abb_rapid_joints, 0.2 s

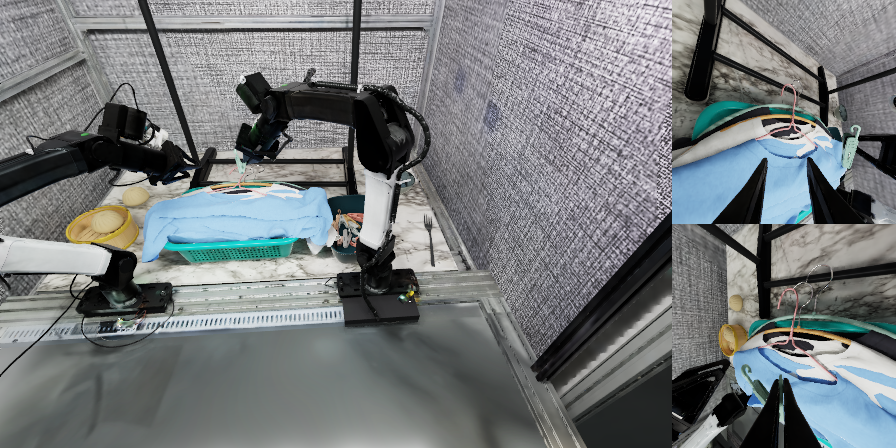R joints 47 90 81 -42 -8 52, 270 18 233, 32 54 -77, 5 -83 -56, 3. L joints -25 50 44 -33 9 -45, 246 161 224, 63 -48 -62, 2 -78 62, 38. Camera -496 -160 669, 75 -6 -66, -8 -100 0
T_ROB_R: MoveAbsJ [46.6,90.1,81.4,-42.4,-7.7,52.1], vmax, fine, tool0;
T_ROB_R: g_MoveTo 3.5;
T_ROB_L: MoveAbsJ [-24.5,49.6,44.2,-33.1,9.3,-44.5], vmax, fine, tool0;
T_ROB_L: g_MoveTo 38.1;

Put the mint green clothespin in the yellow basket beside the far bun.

T_ROB_R: MoveAbsJ [48.5,93.8,83.6,-35.3,-7.7,54.5], vmax, fine, tool0;
T_ROB_R: g_MoveTo 0.0;
T_ROB_L: MoveAbsJ [-36.3,46.0,38.5,-21.7,-1.7,-52.4], vmax, fine, tool0;
T_ROB_L: g_MoveTo 31.6;
